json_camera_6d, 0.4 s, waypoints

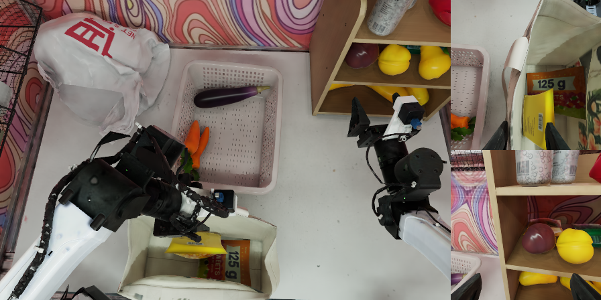R 314 -102 765, -14 -93 33, 99 -11 9, 81. L -40 121 666, 56 36 75, -7 92 -39, 35. Camera 905, 1 -39 -92
{"right": {"position": [0.314, -0.102, 0.765], "rotation": [0.044, -0.338, -0.940, 0.990, -0.113, 0.087], "gripper": 0.081}, "left": {"position": [-0.040, 0.121, 0.666], "rotation": [0.823, -0.168, -0.543, -0.068, 0.919, -0.387], "gripper": 0.035}}

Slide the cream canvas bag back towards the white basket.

{"right": {"position": [0.314, -0.094, 0.771], "rotation": [0.047, -0.348, -0.936, 0.989, -0.118, 0.093], "gripper": 0.082}, "left": {"position": [-0.040, 0.121, 0.666], "rotation": [0.823, -0.168, -0.543, -0.068, 0.919, -0.387], "gripper": 0.013}}
